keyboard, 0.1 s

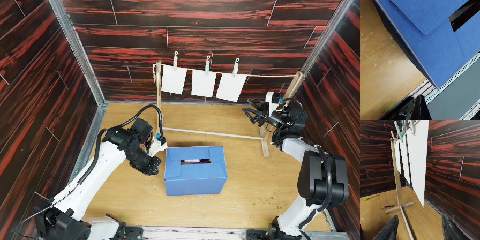R 288 589 552, -83 -11 54, 54 3 84, 60. L -92 683 295, 40 92 -5, 78 -36 -51, 0. Camera 893, 0 78 63, 100 0 0

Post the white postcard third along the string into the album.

R> a6 r1 w8 q2
